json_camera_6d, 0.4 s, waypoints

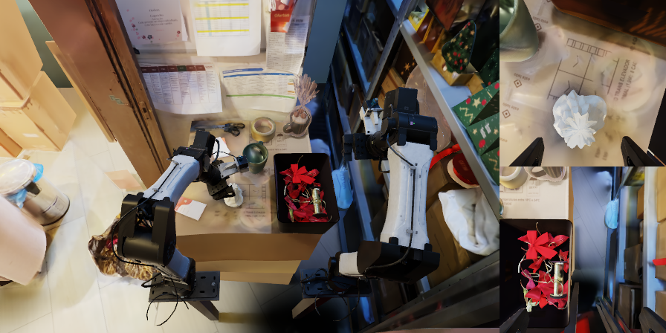R 307 -42 763, 0 11 99, 100 -3 1, 95. L -69 64 927, 45 35 82, 31 80 -52, 69. Camera 921, 0 -55 -83
{"right": {"position": [0.307, -0.042, 0.763], "rotation": [-0.026, -0.994, 0.106, 1.000, -0.025, 0.007], "gripper": 0.095}, "left": {"position": [-0.069, 0.064, 0.927], "rotation": [0.837, -0.488, -0.249, 0.312, 0.798, -0.515], "gripper": 0.069}}

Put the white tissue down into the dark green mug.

{"right": {"position": [0.307, -0.041, 0.763], "rotation": [-0.026, -0.994, 0.106, 1.000, -0.025, 0.007], "gripper": 0.095}, "left": {"position": [-0.063, 0.072, 0.954], "rotation": [0.835, -0.492, -0.245, 0.317, 0.795, -0.517], "gripper": 0.068}}
